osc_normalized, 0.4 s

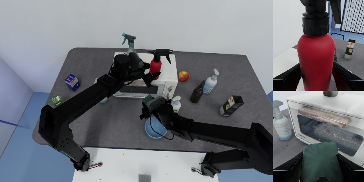R 282 -8 159, 80 48 -36, 52 -85 2, 49. L 368 -34 301, 43 -88 -20, -90 -44 0, 48. Camera -125 41 845, 56 1 -83, 3 -100 1

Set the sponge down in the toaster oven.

[-0.023, 0.225, -0.182, 0.000, -0.003, 0.074, 0.83, 0.249, -0.126, -0.029, 0.003, 0.005, 0.182, 0.88]
